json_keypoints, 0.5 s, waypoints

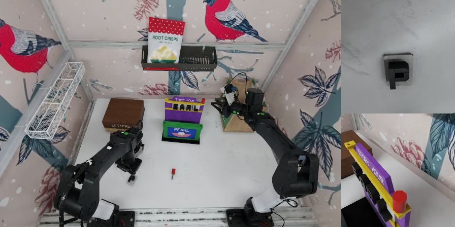R 458 -176 284, 63 71 -31, 75 -66 0, 29. L 192 237 93, -14 6 -99, -43 -90 0, 41. Camera -128 72 919, 63 -3 -78, -2 -100 2
{"right": {"points": [382.1, -260.9, 321.8, 439.3, -159.3, 284.1, 476.1, -192.0, 283.9]}, "left": {"points": [208.1, 229.2, 211.3, 178.4, 209.3, 92.8, 204.6, 263.9, 92.6]}}

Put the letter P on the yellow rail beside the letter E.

{"right": {"points": [382.1, -260.8, 321.7, 439.0, -159.0, 284.0, 476.3, -192.1, 283.8]}, "left": {"points": [199.9, 232.3, 142.2, 171.1, 211.6, 23.7, 194.7, 266.4, 23.4]}}
